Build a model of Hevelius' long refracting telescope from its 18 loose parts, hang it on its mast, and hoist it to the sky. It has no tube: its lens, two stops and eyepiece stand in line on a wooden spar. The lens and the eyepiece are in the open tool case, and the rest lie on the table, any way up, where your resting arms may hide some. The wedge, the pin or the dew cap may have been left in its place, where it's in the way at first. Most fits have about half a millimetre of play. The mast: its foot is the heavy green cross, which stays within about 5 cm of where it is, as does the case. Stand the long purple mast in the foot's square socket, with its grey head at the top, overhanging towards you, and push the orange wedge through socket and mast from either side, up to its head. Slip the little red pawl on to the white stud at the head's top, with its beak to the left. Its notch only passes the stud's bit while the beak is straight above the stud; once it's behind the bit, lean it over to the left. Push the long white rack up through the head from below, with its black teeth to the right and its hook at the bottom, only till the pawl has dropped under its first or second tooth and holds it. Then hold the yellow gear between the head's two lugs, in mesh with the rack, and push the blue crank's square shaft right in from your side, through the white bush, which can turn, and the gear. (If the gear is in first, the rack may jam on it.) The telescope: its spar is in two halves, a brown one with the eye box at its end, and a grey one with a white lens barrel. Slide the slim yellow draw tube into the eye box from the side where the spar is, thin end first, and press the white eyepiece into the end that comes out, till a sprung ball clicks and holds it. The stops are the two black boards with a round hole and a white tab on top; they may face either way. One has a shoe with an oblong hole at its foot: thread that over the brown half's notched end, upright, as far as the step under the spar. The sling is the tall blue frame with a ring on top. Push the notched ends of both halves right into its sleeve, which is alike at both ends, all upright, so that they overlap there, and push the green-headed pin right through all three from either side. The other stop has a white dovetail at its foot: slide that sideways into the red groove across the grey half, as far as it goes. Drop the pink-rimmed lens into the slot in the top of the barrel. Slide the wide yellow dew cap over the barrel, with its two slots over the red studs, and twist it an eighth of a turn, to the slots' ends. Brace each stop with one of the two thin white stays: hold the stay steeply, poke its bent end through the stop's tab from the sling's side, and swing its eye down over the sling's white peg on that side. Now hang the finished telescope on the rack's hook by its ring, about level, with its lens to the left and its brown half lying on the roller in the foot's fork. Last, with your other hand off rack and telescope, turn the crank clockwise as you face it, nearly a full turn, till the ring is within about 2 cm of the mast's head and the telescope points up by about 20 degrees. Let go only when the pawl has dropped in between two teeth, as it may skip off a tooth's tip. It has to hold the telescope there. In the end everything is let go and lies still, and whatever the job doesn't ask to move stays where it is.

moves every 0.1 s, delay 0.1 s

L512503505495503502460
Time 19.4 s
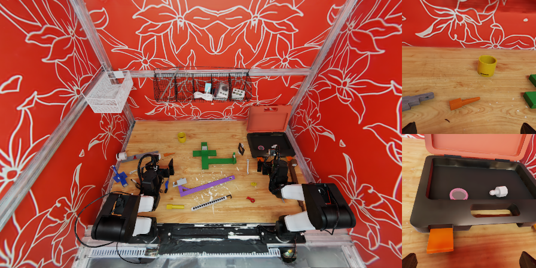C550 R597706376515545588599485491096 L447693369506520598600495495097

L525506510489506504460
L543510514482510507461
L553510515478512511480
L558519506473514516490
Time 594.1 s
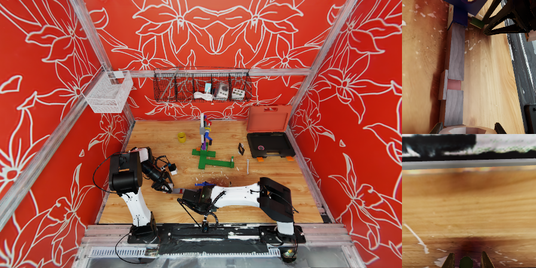C550 R504719317499597525400498502023 L461709333570561463498450413048

hold
hold
hold
hold
R500501500500500499477
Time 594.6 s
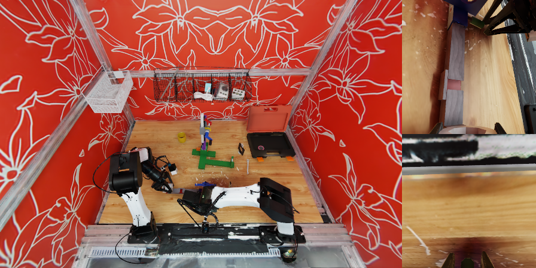C550 R505719316499597525400498502023 L461709333570561463498450413048

R500500501500500500477
R500500500500500500493
hold
hold
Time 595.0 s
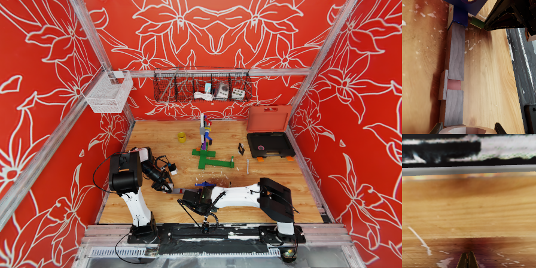C550 R505719316499597525400499502000 L461709333570561463498450413048

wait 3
R500500504
R500500507
R500500510
R500500510
R499500512
R499500513
R499500515
R499500517
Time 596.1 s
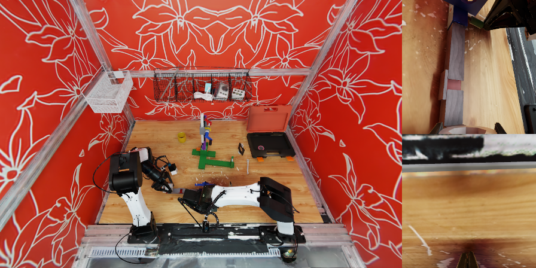C550 R505719317499597523400499501000 L461709333570561463498450413048

R498499518
R498499519503501500500
R498499518503501500500
R497499517504501500500
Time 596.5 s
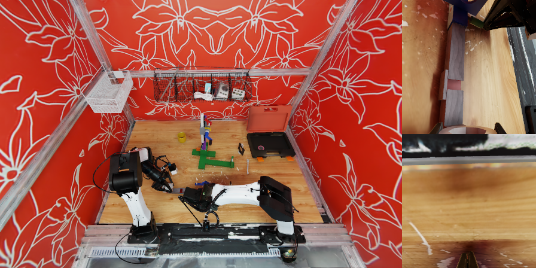C550 R506719318499598522400499501000 L462709333570561464498451413048

R497499516504501500500
R497500515504501500500
R497500515504501500500
R497500515504501500500
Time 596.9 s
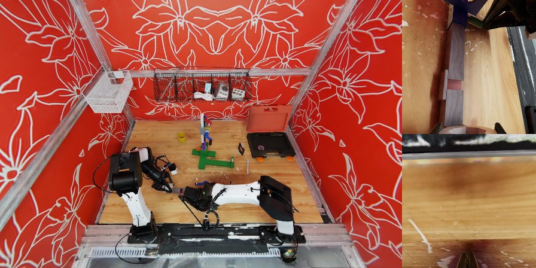C550 R505719318499598522400499501000 L462709334570561464498451413048

R498500514504501500500
R499503508
R499505500
R500505500
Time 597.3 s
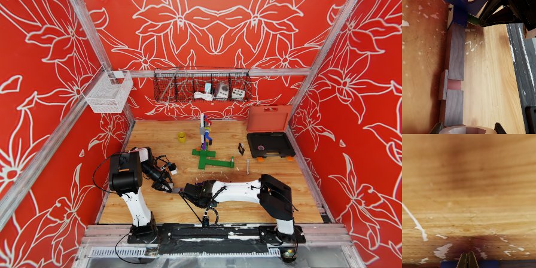C550 R505718322499597525400498503000 L462709334570561464499450413048

R500504500
R500502500
hold
hold
